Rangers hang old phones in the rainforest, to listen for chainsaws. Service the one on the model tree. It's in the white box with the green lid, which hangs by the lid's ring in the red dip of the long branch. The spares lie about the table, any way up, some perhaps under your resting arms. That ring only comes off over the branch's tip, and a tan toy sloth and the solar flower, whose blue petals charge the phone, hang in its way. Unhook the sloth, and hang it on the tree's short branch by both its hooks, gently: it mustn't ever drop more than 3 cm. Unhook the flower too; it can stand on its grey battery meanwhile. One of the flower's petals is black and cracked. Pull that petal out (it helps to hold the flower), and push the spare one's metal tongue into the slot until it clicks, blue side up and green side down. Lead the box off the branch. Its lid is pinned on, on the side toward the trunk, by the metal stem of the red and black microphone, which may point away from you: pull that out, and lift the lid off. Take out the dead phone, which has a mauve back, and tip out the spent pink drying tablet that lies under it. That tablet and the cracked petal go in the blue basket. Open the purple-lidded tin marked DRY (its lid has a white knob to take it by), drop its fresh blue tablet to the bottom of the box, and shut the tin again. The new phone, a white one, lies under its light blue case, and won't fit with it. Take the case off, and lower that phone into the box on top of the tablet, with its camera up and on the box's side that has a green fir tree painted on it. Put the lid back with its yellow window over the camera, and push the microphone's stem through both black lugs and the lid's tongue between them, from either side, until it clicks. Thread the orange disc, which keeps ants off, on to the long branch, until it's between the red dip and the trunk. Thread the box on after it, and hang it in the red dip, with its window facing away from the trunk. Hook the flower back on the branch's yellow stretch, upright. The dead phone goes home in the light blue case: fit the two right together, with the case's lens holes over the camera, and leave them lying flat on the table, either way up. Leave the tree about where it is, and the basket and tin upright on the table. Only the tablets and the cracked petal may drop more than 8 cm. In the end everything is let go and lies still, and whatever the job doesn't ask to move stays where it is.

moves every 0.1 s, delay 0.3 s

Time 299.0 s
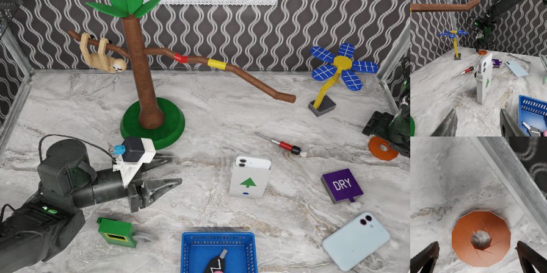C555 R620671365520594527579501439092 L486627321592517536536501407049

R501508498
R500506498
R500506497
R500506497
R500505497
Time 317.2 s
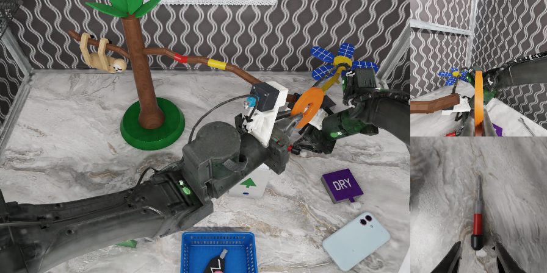C555 R558662362452583527550501587040 L538598333577495563562483423008

L491493507
L492491505
L494491503
L494490502
L494490503
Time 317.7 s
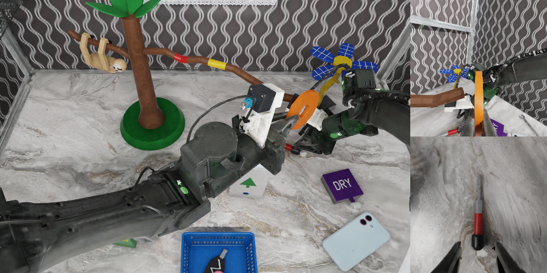C555 R558662362452583527550501587040 L537601334577497563562483423008

L494491503
L494491502
L495491501
L497492499
L498492499
L498493499
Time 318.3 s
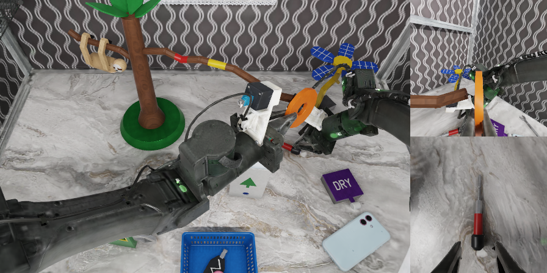C555 R558662362452583527550501587040 L536600335577496564562483424008

L499496499
hold
hold
hold
hold
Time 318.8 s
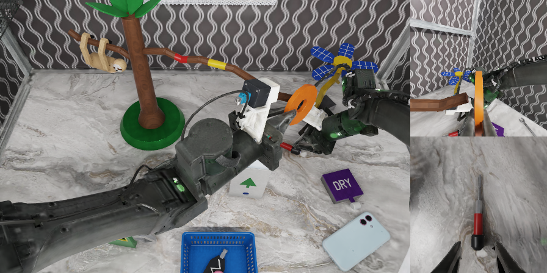C555 R558662362452583527550501587040 L536598334577494564562482424008

L497502503499497501493
L495502506499495501493
L492502509499493500492
L491502510499491500493
L492502509499493500492
L492504508498493501492
L492506508498493502492
L493506507498494502492
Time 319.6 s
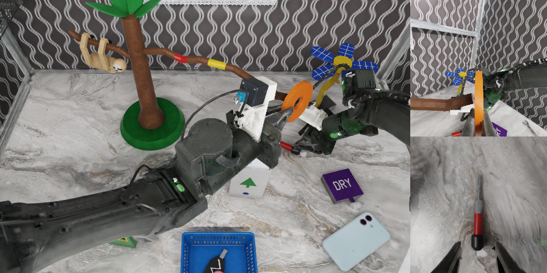C555 R558662362452583527550501587040 L534598336574494567566482427008

L493507507498493502492
L493509508497493503492
L494509507497494503492
L495509505497496503493
L497508504498497503493
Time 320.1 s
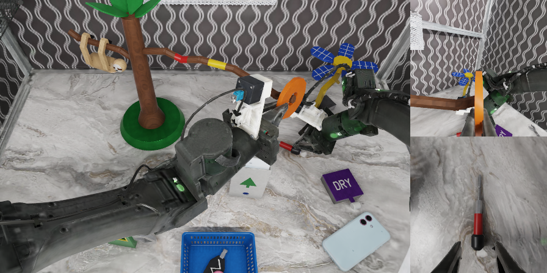C555 R558662362452583527550501587040 L532598338570494571570481431008

L497507503498497503492
L497507503498498503492
L498507502498498503492
L498506502498498502492
L499504501
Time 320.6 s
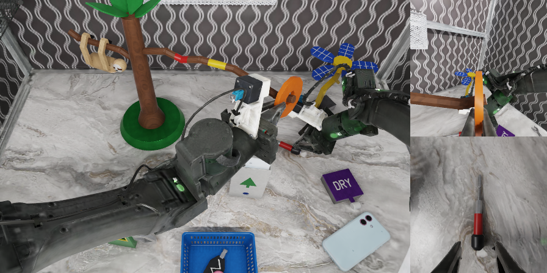C555 R558662362452583527550501587040 L531599339568495574572481433008

hold
hold
hold
L501499499
L501498499
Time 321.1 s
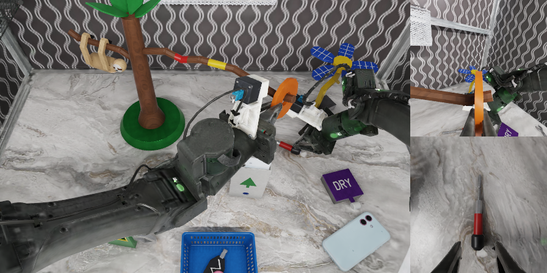C555 R558662362452583527550501587040 L531600340566498575574482435008

L501499499
L501499499
L501499499
L501498499
L501499499
L497501503500499500492
L494503507499497501492
L492505508501496505492
L490506511503495508492
L488505512506494511492
L487504513508493512493
L486503513507493511492
L485502514506492510493
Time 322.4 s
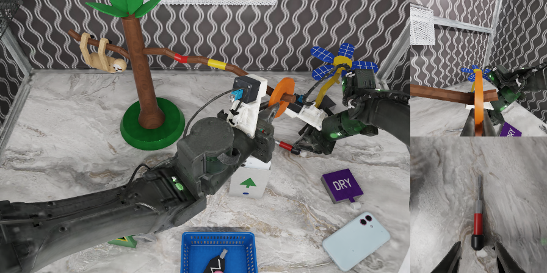C555 R558662362452583527550501587040 L529601341564500577576484437008

L484502515505492508492
L484502516505492507493
L484502516504493506492
L484501516503494504493
L484501516502495503492
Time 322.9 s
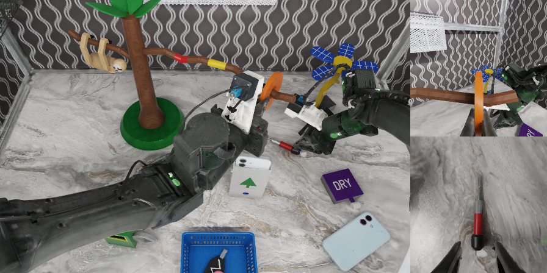C555 R558662362452583527550501587040 L525601345558500581581496442008

L484501516501495502492
L484501515501496502492
L485500515501497502492
L486500515501498502492
L486500514
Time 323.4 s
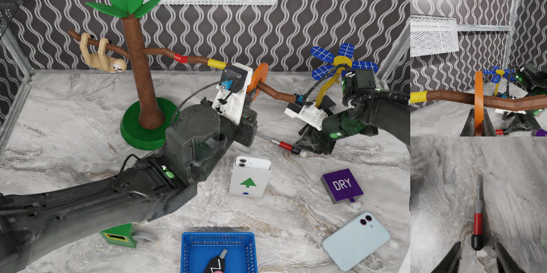C555 R558662362452583527550501587040 L520601350553500585585499447008

L487500513501500502492
L488500513
L488501512501500502493
L488501511
L487501509
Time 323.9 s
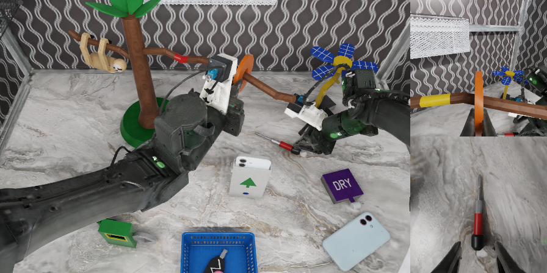C555 R558662362452583527550501587040 L514601356549500587587499451008

L485501508501500502493
L484501507501499502492
L484501506
L484501506501499502492
L484501506
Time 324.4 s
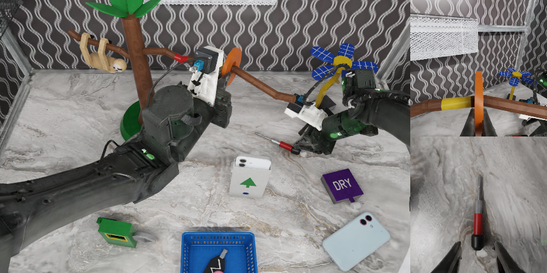C555 R558663362452583527550501587040 L508601360547500588588499453008

L484501506501499502492
L484501506501499501493
L484502507500498501492
L484501507
L485500506499499497492
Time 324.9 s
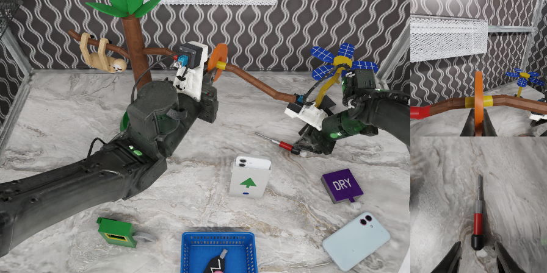C555 R558663362452583527550501587040 L501601362545500589589499455008

L486501505497499494492
L487503505496499492493
L488503505495499491492
L488505506494499491493
L488506506494500492493
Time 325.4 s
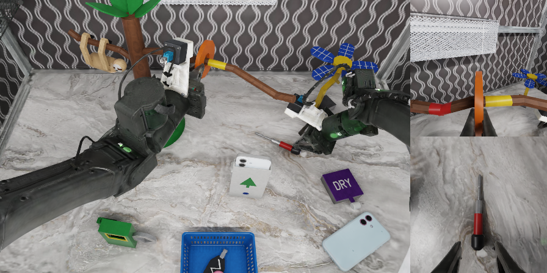C555 R558663362452583527550501587040 L495601365542500591591496458008

L487507506495499496493
L487508506497499500492
L487508505498499502493
L487508505498499504493
L487509505499499506492
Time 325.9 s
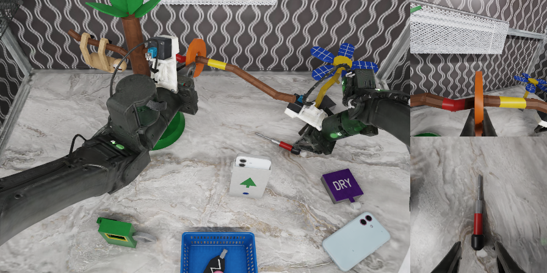C555 R558663362452583527550501587040 L491602367540502592591486461008

L488509505500499509493
L488508505503499514493
L488507505505499518493
L487504505506499518493
L487501505507499517493
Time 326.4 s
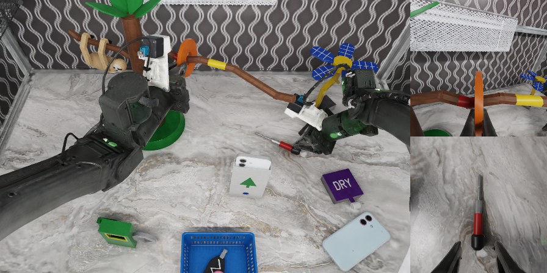C555 R558663362452583527550501587040 L487603368538504593592489463008

L484498506506497513493
L485496506506497509493
L486495505505498505493
L486495506504498503492
L486495506502498496493
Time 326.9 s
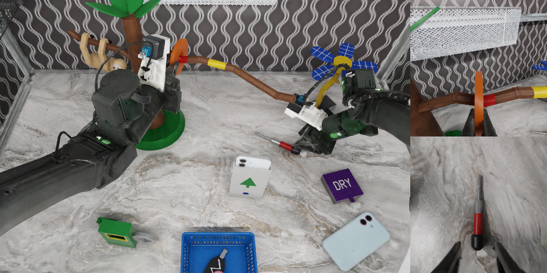C555 R558663362452583527550501587040 L482604370535505593593506464008

L487493505501498490493
L488495505499498486492
L488497505497498485493
L488499505497498488493
L489501505497499491493
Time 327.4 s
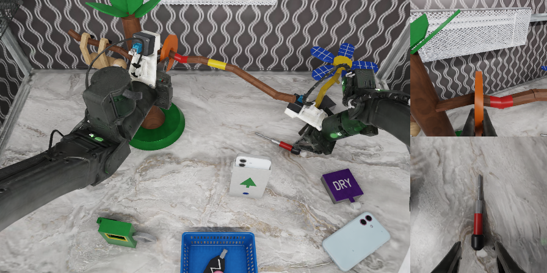C555 R558663362452583527550501587040 L477603372532504595595505468008

L491502504498499494493
L492504504498499497493
L492505504
L492506504498499500493
L493506503
